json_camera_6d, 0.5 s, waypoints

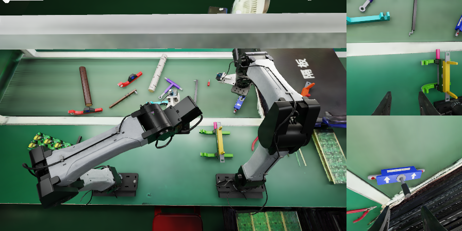R 321 -119 739, 35 22 91, 43 -90 5, 45. L 22 30 604, 22 1 97, 97 -4 -22, 39. Camera 773, -2 -38 -92
{"right": {"position": [0.321, -0.119, 0.739], "rotation": [-0.832, -0.370, 0.414, 0.428, -0.902, 0.053], "gripper": 0.045}, "left": {"position": [0.022, 0.030, 0.604], "rotation": [-0.034, -0.999, 0.015, 0.974, -0.037, -0.223], "gripper": 0.039}}

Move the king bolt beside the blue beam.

{"right": {"position": [0.329, -0.117, 0.745], "rotation": [-0.837, -0.134, 0.531, 0.265, -0.947, 0.179], "gripper": 0.046}, "left": {"position": [-0.035, 0.004, 0.576], "rotation": [-0.047, -0.999, -0.022, 0.949, -0.038, -0.312], "gripper": 0.039}}
